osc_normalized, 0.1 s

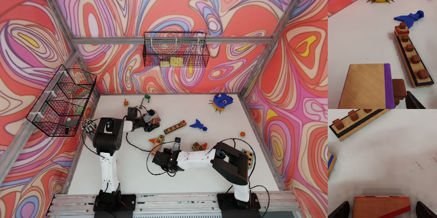R 252 -6 29, 70 -15 -70, -23 -97 -2, 83. L 453 109 45, 31 -86 -42, -94 -34 1, 61. Camera -116 69 891, 63 -1 -78, -1 -100 0

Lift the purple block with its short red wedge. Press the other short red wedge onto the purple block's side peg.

[0.000, -0.002, 0.001, 0.000, 0.000, 0.000, -0.82, 0.000, 0.000, 0.000, 0.000, 0.000, 0.000, -0.33]
